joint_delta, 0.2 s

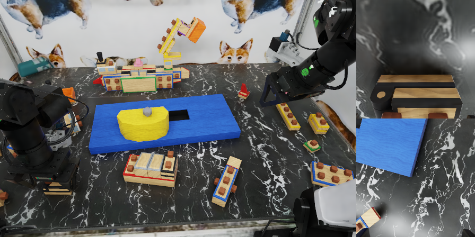R joints -12 69 65 -66 -21 -26, 262 -295 177, 36 28 -89, 37 -92 -14, 79. L joints -23 72 39 -60 0 -18, 149 238 37, -5 1 -100, -9 -100 -1, 89. Camera -158 -35 505, 74 -4 -67, -6 -100 0

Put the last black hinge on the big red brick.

R500500500500500500501 L499505479546494489501
